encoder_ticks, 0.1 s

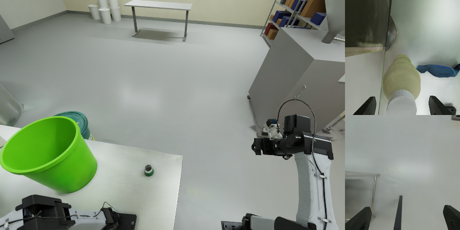R joints -12 77 98 -84 -6 -12, 275 -351 313, 48 -1 -88, 2 -100 2, 92. L joints 131 104 118 -90 11 37, -216 605 263, -1 30 -95, 100 5 1, 64. Camera -105 51 884, 69 3 -72, 7 -100 3
1912,2920,3167,1095,1984,1912,92,3540,3236,3389,1023,2173,2467,64

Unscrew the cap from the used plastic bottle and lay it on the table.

1912,2920,3167,1095,1984,1912,92,3540,3236,3389,1023,2173,2467,61
